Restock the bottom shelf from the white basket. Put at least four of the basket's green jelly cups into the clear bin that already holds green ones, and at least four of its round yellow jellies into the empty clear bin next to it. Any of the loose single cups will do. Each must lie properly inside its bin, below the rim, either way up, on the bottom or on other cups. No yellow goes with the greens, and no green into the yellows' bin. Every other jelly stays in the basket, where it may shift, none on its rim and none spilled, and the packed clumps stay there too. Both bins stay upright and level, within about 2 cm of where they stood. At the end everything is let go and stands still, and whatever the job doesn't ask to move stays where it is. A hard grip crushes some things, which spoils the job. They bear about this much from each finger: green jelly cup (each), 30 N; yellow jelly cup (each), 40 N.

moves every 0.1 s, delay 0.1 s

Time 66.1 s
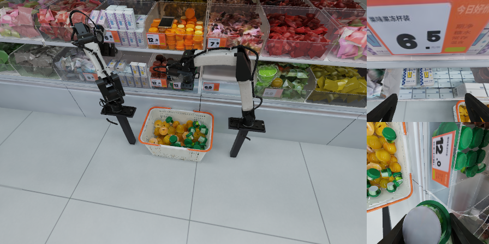C551 R508664451507586551515448584056 L392629489515555582598499483094

R499492501501500503500
R499493501501500503500
R499493501501500503500
R499493500
R500493500
R500493500
R499493500
R499493500
R499493500
R500493501
R500493501
R500493500
R500493500
R501488510507500501500
R502483520512500500500
R504479530518500498500
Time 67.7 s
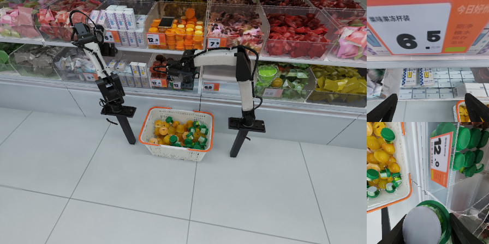C551 R508663452507584554515446583056 L392629489515555582598499483094

R505478538521500497500
R506476544523500497500
R508474548523499497500
R508477542521499497500
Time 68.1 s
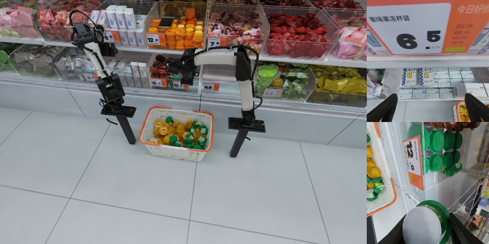C551 R508659461508575566516434573056 L392629489515555582598499483094

R510479541520498498500
R510478542519498499500
R508481533515498500500
R506488534514498499500
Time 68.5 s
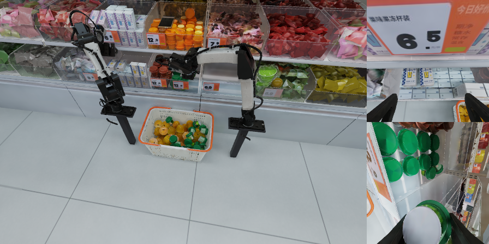C551 R511654475509560579514421559056 L392629489515555582598499483094

R504497534513498498500
R505509537512498495500
R504514541511499494500
R501509530509499496500
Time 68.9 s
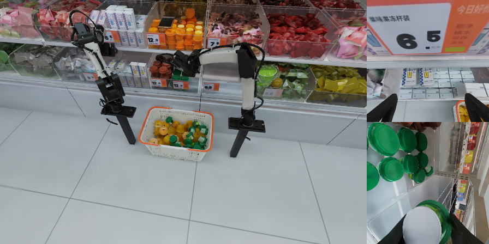C551 R513655485510552585512415551056 L392629489515555582598499483094

R500514529507499495500
R501525530505500493500
R503531528503501492500
R508536528501502491500
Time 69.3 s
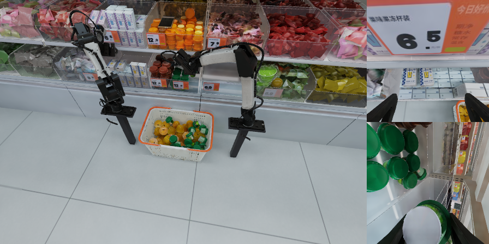C551 R513656493511546588511412545056 L392629489515555582598499483094

R511535525500503491500
R512539520496503492500
R514543516492504492500
R511537510491503494500
